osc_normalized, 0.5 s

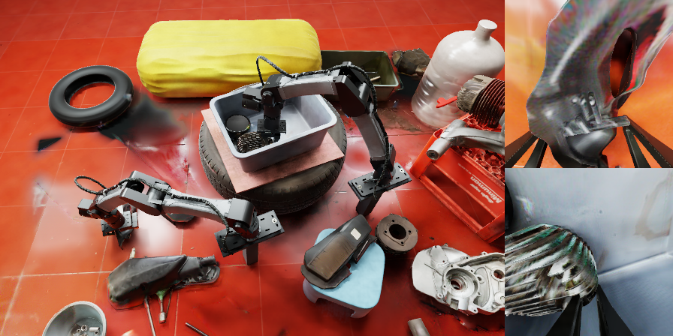R 270 52 285, -12 6 -99, -43 -91 -1, 20. L 305 668 6, 9 -2 -100, -11 -99 1, 92. Camera -410 397 1207, 54 -21 -82, -39 -92 -1

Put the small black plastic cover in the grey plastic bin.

[0.013, 0.000, 0.005, 0.003, -0.011, -0.006, 0.22, -0.002, 0.007, 0.006, 0.005, -0.004, 0.001, -0.13]
